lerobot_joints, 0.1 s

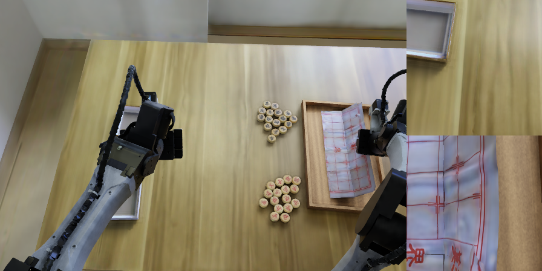R joints -27 114 85 -34 -10 -20, 437 -423 89, 47 -4 -88, -9 -100 0, 8. L joints -21 79 70 -45 -15 -19, 355 145 225, 63 4 -77, 6 -100 0, 93. Camera -55 17 959, 50 2 -87, 4 -100 0
{"right_j1.pos": -27.4, "right_j2.pos": 114.4, "right_j3.pos": 84.9, "right_j4.pos": -34.4, "right_j5.pos": -10.0, "right_j6.pos": -19.8, "right_grip.pos": 9, "left_j1.pos": -20.6, "left_j2.pos": 78.9, "left_j3.pos": 70.3, "left_j4.pos": -44.5, "left_j5.pos": -15.2, "left_j6.pos": -18.7, "left_grip.pos": 99}

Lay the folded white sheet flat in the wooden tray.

{"right_j1.pos": -28.8, "right_j2.pos": 116.9, "right_j3.pos": 82.9, "right_j4.pos": -29.4, "right_j5.pos": -12.3, "right_j6.pos": -22.1, "right_grip.pos": 0, "left_j1.pos": -20.6, "left_j2.pos": 78.9, "left_j3.pos": 70.3, "left_j4.pos": -44.5, "left_j5.pos": -15.2, "left_j6.pos": -18.7, "left_grip.pos": 100}
